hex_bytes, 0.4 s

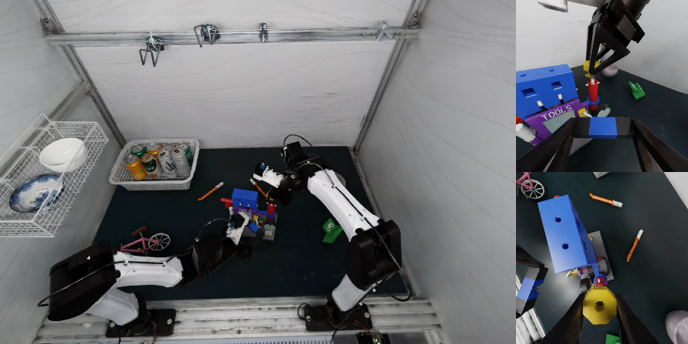R 45 683 474, -46 86 24, 45 0 89, 38. L -21 715 370, 70 19 69, 71 -4 -70, 71. Camera 879, 0 76 65, 100 1 0

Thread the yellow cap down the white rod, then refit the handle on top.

7EC7F087F7F38287F59F0800800800800800800502
